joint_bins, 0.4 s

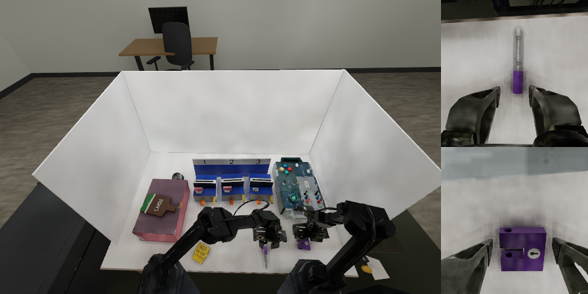R joints -15 8 63 2 15 -11, 199 -334 30, 5 -1 -100, -9 -100 0, 66. L joints -66 41 -3 -13 56 -56, 155 -148 36, -20 -1 -98, 4 100 -2, 37. Camera -123 36 1010, 69 4 -72, 3 -100 -3

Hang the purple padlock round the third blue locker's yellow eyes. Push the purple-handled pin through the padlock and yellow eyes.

128 140 127 130 117 126 255 127 132 127 129 125 126 137
